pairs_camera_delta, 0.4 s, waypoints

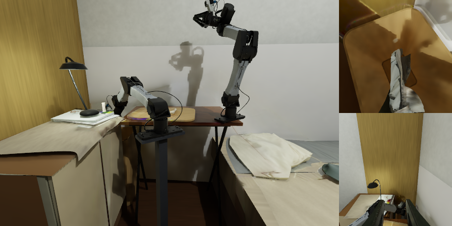R 158 -581 954, -99 -16 -6, -2 -24 97, 34. L -457 78 1209, -57 66 49, 50 -20 85, 11. Camera 262, 0 -97 -24

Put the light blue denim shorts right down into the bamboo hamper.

R: position x=+0 y=+0 z=+0 rotation rx=+0.1 ry=+0.0 rz=+0.0 grip=+1 | L: position x=+16 y=+61 z=-3 rotation rx=-5.2 ry=+2.9 rz=-8.9 grip=-4
